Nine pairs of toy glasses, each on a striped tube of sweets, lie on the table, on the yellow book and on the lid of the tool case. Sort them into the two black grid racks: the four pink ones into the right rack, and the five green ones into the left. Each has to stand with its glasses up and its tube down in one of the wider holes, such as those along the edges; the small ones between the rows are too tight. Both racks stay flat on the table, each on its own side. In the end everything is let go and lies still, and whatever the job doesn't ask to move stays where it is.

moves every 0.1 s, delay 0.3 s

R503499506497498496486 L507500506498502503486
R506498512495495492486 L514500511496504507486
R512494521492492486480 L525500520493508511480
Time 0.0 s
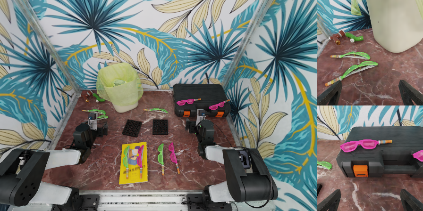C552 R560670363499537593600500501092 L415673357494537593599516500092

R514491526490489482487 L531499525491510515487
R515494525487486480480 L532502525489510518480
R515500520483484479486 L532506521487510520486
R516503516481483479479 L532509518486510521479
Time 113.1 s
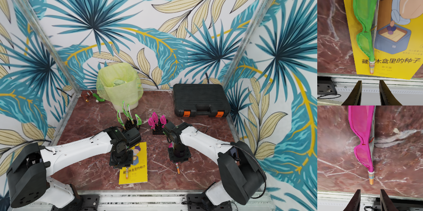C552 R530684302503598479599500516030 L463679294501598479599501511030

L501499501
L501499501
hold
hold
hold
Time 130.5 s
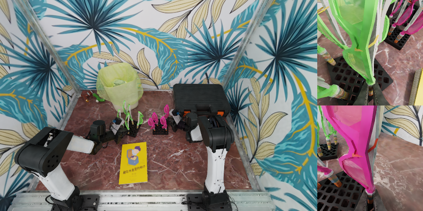C552 R517688373421526555557500582010 L459687350573544553564487424009

L502493503502501498491
L502493503502501498491
L502493503502501498491
L502493503502501498491
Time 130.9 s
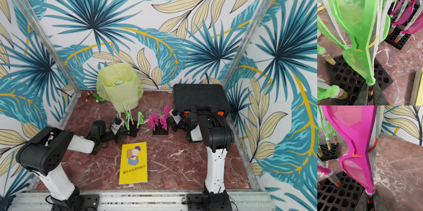C552 R517688373421526555557500582010 L459687350573544553563487424009

L502493503502501498491
L502493503
L503493502
L503493502
L502494502
L502494502
L502494502
L502495502
L501495502
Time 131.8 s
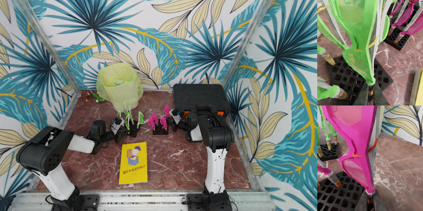C552 R517688373421526555557500582010 L460687350573543553563486424009

L500496502
L500497502
L500497502
L500497501
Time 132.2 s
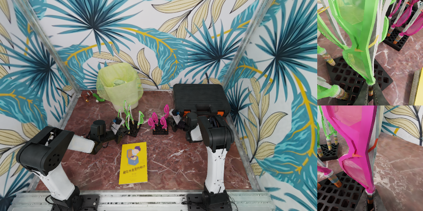C552 R517688373421526555557500582010 L460686350574543552562486423009

L500497501
L500498501
L500498501
L499498501
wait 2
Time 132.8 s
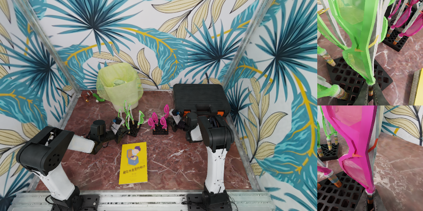C552 R517688373421526555557500582010 L460686351574542552562486423009

L498501500
L497503499
L498504499
L498506499
L498508500
L498510500
L499509501
L499508502500500500491
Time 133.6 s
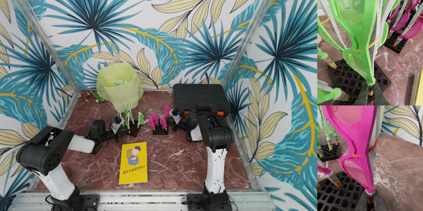C552 R517688373421526555557500582010 L460685351574540553562488423009

L498507501504500499491
L498508499508500498491
L497510496511500498491
L496510493513500497491
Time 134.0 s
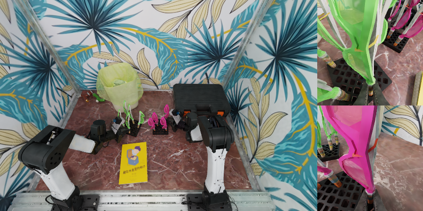C552 R517688373421526555557500582010 L460686352575540553562488423009

L496507494512500498491
L496506495507499499491
L495507496
L495507496
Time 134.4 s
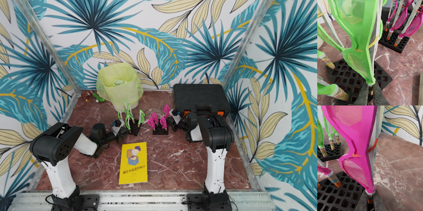C552 R517688373421526555557500582010 L461687351577529557561496421009

L495508496
L495510496
L495510496497498501491
L496510497498498501491
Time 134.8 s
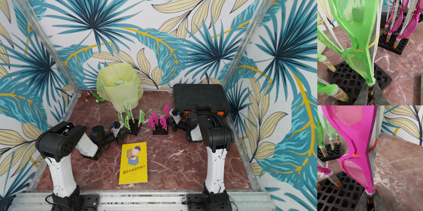C552 R517688373421526555557500582010 L461687351577526558561499420009

L496507498
L497507499
L497507499497499501491
L498506499497499501491
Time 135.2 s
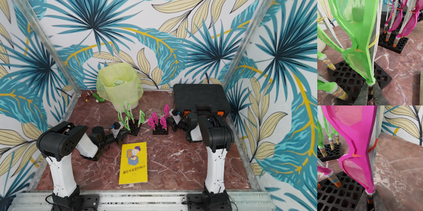C552 R517688373421526555557500582010 L460687351577526559561499421009

L498506499497499501491
L498506499497499501491
L499506498497500501491
L499506498497500501491
L499506498497500501491
L499506498497500501491
L499506498497500501491
L499505499
L499504499
L499504499
R500500499500500500517 L499504499498500501517
R500500499500500500517 L499504499498500501517
R500500500501500500514 L499503499498500500514
R500493502504500501500 L503493502503500499500
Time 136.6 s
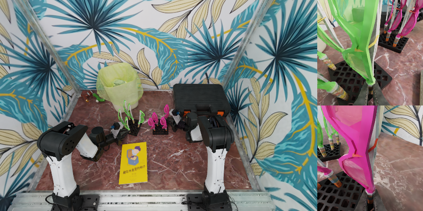C552 R517688373421527555558500582012 L460688350577526559561500421012

R499492503505500501500 L502493502503500499500
R499492503505500501500 L502493502503500499500
R509489496505500501500 L492489494503500499500
R519488489503500501500 L482486486
